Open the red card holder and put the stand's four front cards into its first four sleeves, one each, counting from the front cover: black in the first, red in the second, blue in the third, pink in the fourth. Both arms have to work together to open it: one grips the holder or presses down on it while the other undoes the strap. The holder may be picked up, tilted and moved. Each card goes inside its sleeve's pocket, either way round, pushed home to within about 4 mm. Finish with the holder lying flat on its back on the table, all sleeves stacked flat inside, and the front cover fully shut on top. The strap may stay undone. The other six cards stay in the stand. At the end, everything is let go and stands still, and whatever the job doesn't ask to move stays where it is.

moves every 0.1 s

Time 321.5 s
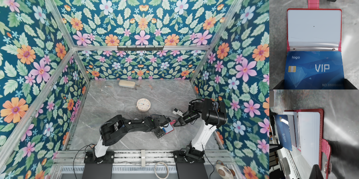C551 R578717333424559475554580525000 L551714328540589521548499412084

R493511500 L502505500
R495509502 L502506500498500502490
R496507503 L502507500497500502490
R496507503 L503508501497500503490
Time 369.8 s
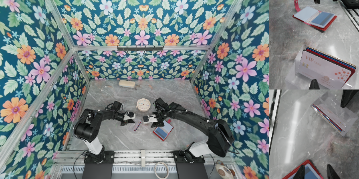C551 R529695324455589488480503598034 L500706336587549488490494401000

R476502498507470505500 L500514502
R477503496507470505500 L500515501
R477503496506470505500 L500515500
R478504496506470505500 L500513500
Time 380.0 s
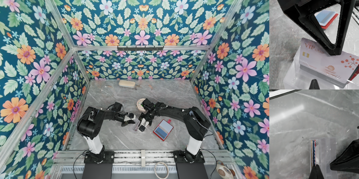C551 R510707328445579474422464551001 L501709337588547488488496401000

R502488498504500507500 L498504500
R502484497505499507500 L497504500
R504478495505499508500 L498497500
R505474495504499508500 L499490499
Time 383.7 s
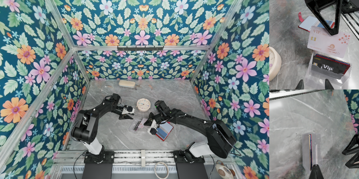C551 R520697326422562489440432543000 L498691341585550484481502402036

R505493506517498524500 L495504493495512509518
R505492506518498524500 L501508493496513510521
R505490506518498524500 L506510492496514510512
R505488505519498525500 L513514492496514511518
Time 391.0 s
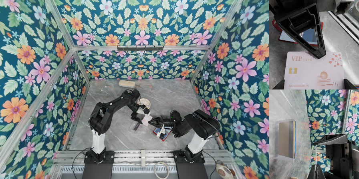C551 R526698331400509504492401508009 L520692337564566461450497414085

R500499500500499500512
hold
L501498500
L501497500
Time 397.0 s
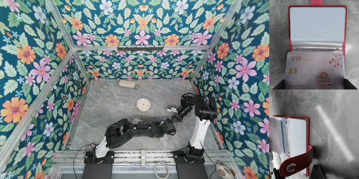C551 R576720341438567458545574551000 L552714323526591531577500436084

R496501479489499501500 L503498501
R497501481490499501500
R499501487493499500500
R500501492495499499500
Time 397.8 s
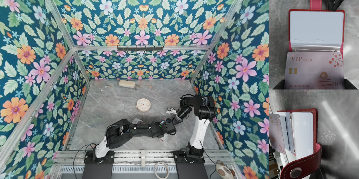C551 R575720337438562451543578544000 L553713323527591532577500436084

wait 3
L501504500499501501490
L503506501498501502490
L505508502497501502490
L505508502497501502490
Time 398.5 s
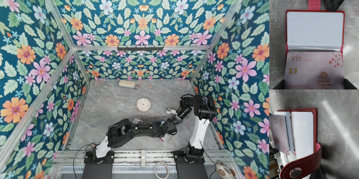C551 R575720336438562451544579544000 L554715324526591531577500436084

L502506502497501502490
L500505501497501502490
L499504502498501502490
L499504502
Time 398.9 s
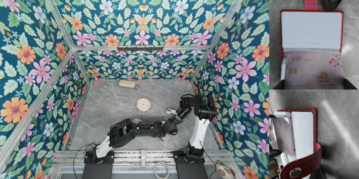C551 R575720336438562451544579544000 L555717323526592530577499436084

L499504502
L500504503
L500505503
L499503503
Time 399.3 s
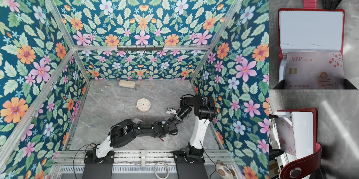C551 R575720336438562451544579544000 L556718324525592530577500436084

L499502503
L499502503
L499501503
L499501503
L499502503
L498502503
L497502502
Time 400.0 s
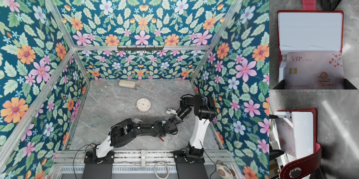C551 R575720336438562451544579544000 L556718324526592529576499435084

L497502501
L497502501
L497502501
L497502501
L497502501
L497502501
L496502502500499502490
L495502503
L494502503
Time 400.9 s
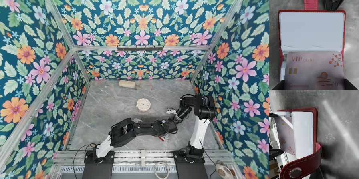C551 R575720336438562451544579544000 L555718324525593528576499435084

L495502503500498502490
L495501503
L495501503
L495501503
L495501502
L496501503
L496501502
L496501502
L496501502
L496501502
L496501502
L496501502
L496501502
L496501502
L496501501
L496501502
L497501502
L497501501
L497501501
L497501501
L497501501
L498501501
L498500501
L498500501
L498500501
L499500501
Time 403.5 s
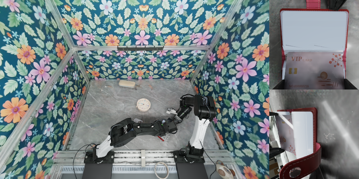C551 R575720337439562451544578544000 L555718325524593528577499436084

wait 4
L501500501
L502499501500501499490
L504499502501501498490
L505498502
L506498503501501497490
L507497504501501497490
L507497504501501497490
L507497503501501497490
L507497504501501497490
L507497503501501497490
L507497503501501497490
L507497503501500497490
L507497503501500497490
L507497503501500497490
L507497503501500497490
L507497503501500497490
L507497503501500497490
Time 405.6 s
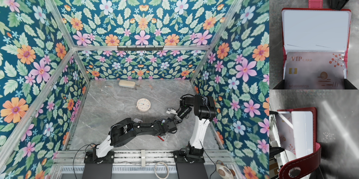C551 R575720337439562451544578544000 L554718325524593528577500436084

L507497503501500497490
L507497503501500497490
L505498502
L504499502501500498490
L502499502500500499490
L501500501
L501499501
L501499501
L502498501
L502498501
L502497501
L503497502
L503497502
L503497502
L503497502
L503498502
L503498502
L503498502
L503498502
L503498501
L503498502
L503498501
L503498501
L503498502
L503498501
L503498501
L503498501
L503498501
L503498501
L503498501
L503499501
L503499501
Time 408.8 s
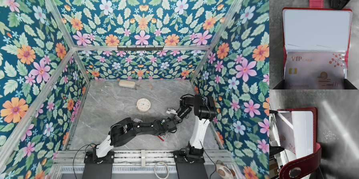C551 R575720337439562451544578544000 L554718326524593528577499436084

L504499500
L504499500
L504497500
L504495500
L504494500
L504492500
L506493498501501497490
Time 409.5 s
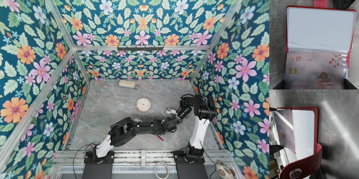C551 R575720337439562451544578544000 L553718328522593529578501438084

L507493497501501497490
L510495489499503496490
L512496483498505496490
L513497482498505496490
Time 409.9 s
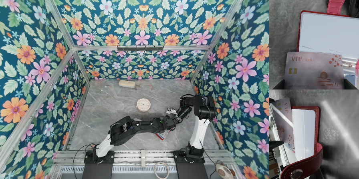C551 R575720337439562451544578544000 L551718331520593532580503440084

L513497482498506496490
L512498482498506497490
L512499481498506497490
L512500481498506497490
L513500481497506497490
L513500481497506497490
L513500481497506497490
L513500481497506497490
L513500481497506497490
L511500484497505497490
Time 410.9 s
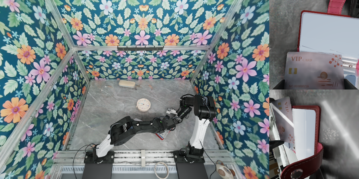C551 R575720337439562451544578544000 L552718331520592532580503440084

L511500484497505497490
L510500486497504497490
L506499491498503498490
L500499497
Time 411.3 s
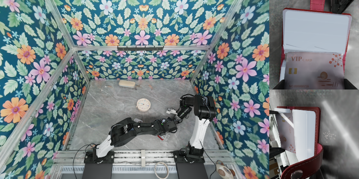C551 R575720337439562451544578544000 L555718326525592529578499437084

L497498502
L496499503
L496499503
L496499502
L497499501
L497499501
L497499501
L497499501
L497499501
L497498500
L497498499
L497497498501501500490
L497497498
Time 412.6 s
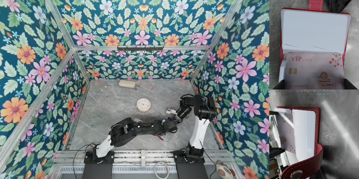C551 R575720337439562451544578544000 L555718326525592529577499436084

L496497500500503500490
L495497502500504500490
L494496503500506500490
L494496503499506500490
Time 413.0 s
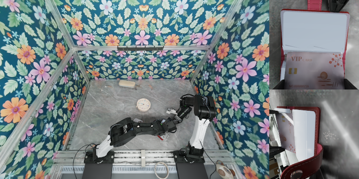C551 R575720337439562451544578544000 L555718326526592529575500433084

L496497502499505500490
L498497501499503500490
L498497501
L499498501
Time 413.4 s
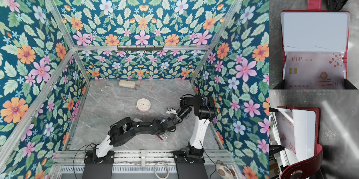C551 R575720337439562451544578544000 L555718327526592528573500431084

L499498501
L499498501
L499498501
L499498501
L499498501
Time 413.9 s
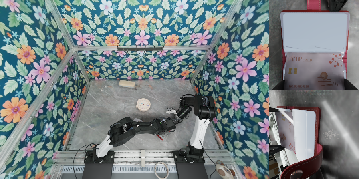C551 R575720337439562451544578544000 L555718327527592527572500431084

L499498501
L500498501
hold
hold
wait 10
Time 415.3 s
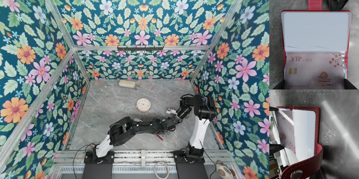C551 R575720337439562451544578544000 L554718327526593527572500431084

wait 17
L502498500
L502498500
L502498500
hold
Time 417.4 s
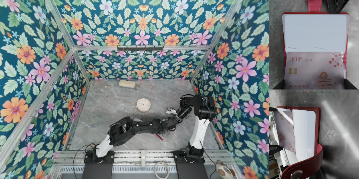C551 R575720337439562451544578544000 L555717327527592527572499431084

hold
L501500500
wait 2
L500501500500500500490
L501502500
L502501500500500499490
L503501500
L503500501500500498490
L504500502
L505499502501500497490
L506499502501500496490
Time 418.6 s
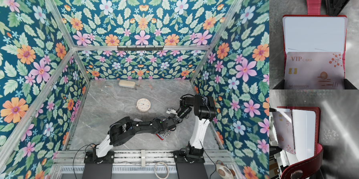C551 R575720337439562451544578544000 L555717328528592527572499431084

L506499502501500497490
L504500501
L503501501
L503501501
L503501501
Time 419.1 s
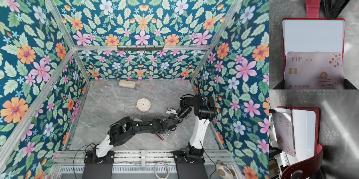C551 R575720337439562451544578544000 L556716328529592528572498431084

L502501501
hold
hold
L499502499
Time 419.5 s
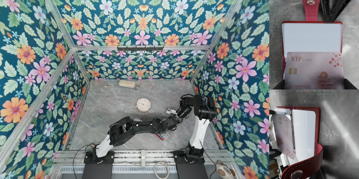C551 R575720337439562451544578544000 L557716328531591528572497431084

L498502499
L498502499
L498502500
L498503499
L496503499
L494505498
L493505498499500502490
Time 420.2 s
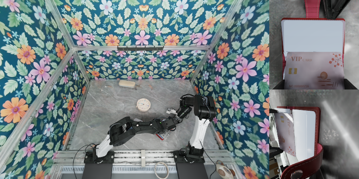C551 R575720337439562451544578544000 L556717328530591528572498431084

L494502498
L494502497
L492502497499500502490
L492502497
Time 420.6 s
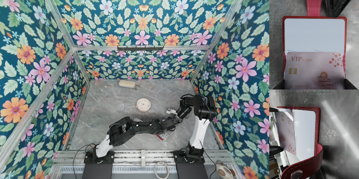C551 R575720337439562451544578544000 L556717328530591529572498431084

L493502497
L494502497
L494502497
L494502497
L494502497
L495502497
L496502497
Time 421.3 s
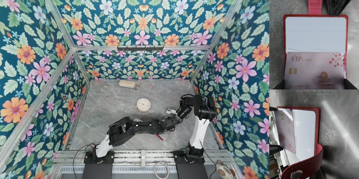C551 R575720337439562451544578544000 L555717328529591529572499431084

L496502498
L497502498
L498502498
L499501499
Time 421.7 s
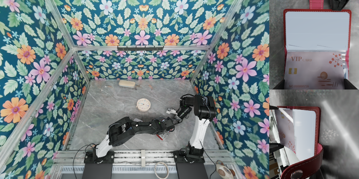C551 R575720337439562451544578544000 L553718327527592528572499431084

L502499500
L503499501
L503499501
L503499501
L503499501
L503499501
L503499501
L502499501
L502499502
L502499502
L502499503
L503498503501500499490
L504498503502500498490
L505498503
L505498504
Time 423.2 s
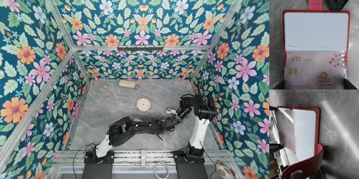C551 R575720337439562451544578544000 L554718327528592528572499431084

L504498503502500498490
L505498503
L505497504
L505498503502500498490
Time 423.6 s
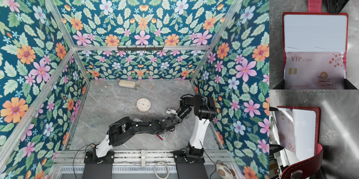C551 R575720337439562451544578544000 L554718327529592528572498431084

L504498503
L504498503
L504498503
L504498503
L504498503
L504498503
L504498503
L504498503
L504498503
L504498503
L504498503
L504498503
L503498503
L503498503
L503498502
L503499502
L503499502
L503499502
L502500502
L502500502
L502500502
